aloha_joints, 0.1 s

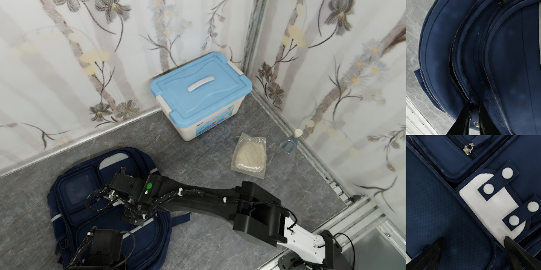R joints 45 137 113 -40 -2 -5, 395 105 52, 29 35 -89, 77 -64 0, 85. L joints -27 86 54 -59 -4 -100, 215 208 72, 1 8 -100, 95 -30 -1, 13. Camera 145 -9 787, 44 -24 -87, -48 -88 0
[-0.474, 1.502, 0.945, -1.035, -0.063, -1.743, 0.14, 0.793, 2.382, 1.976, -0.694, -0.032, -0.080, 0.89]

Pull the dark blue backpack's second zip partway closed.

[-0.474, 1.502, 0.945, -1.035, -0.063, -1.743, 0.11, 0.799, 2.407, 1.975, -0.725, -0.032, -0.093, 0.89]
